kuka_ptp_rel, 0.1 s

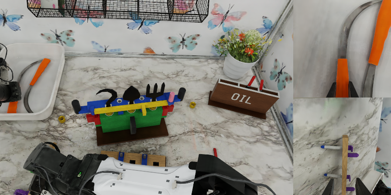R joints 71 123 91 -17 -8 -96, 161 227 83, 8 66 -75, 16 73 66, 34. L joints 15 124 80 -6 4 4, 516 430 25, 63 9 -77, 15 -99 1, 19. Camera 1 -4 698, 59 -7 -80, -3 -100 6

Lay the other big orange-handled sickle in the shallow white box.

R: PTP_REL {A1 -0.04, A2 0.31, A3 0.43, A4 0.09, A5 0.08, A6 0.07}
L: GRIP(0.0)
